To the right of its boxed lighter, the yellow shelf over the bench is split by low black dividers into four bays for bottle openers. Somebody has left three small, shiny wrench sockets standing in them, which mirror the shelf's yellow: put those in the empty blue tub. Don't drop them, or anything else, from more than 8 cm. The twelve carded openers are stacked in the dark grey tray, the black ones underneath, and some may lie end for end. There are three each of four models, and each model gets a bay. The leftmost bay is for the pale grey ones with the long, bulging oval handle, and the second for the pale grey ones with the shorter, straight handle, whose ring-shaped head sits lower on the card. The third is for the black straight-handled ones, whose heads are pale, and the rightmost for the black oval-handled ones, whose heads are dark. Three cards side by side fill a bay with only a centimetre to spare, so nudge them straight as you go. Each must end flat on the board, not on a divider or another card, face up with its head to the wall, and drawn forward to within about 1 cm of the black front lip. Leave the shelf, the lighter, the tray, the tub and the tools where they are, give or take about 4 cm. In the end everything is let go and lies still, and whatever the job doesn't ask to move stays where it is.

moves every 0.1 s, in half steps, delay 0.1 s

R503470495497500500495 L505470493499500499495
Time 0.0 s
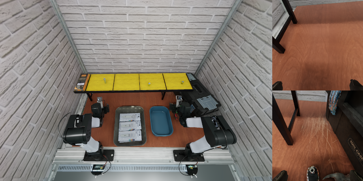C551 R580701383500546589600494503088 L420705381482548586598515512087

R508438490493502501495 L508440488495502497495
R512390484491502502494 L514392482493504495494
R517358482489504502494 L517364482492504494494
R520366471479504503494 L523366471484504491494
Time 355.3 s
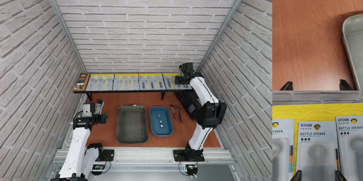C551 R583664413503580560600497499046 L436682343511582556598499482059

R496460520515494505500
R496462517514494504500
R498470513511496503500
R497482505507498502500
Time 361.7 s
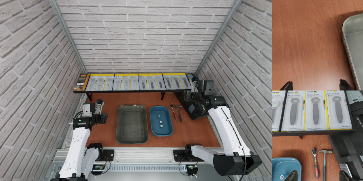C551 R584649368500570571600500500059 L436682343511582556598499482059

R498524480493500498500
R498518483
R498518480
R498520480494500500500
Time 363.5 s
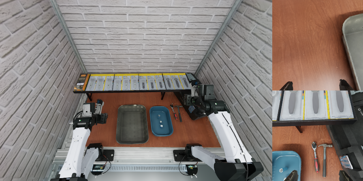C551 R584652363500572569600500500059 L436682343511582556598499482059

hold
hold
hold
hold
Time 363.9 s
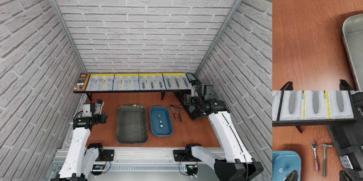C551 R584652363500572569600500500059 L436682343511582556598499482059

hold
hold
hold
hold
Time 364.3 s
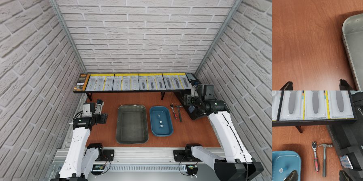C551 R584652363500572569600500500059 L436682343511582556598499482059

hold
hold
hold
hold
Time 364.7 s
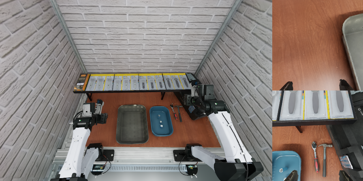C551 R584652363500572569600500500059 L436682343511582556598499482059

done
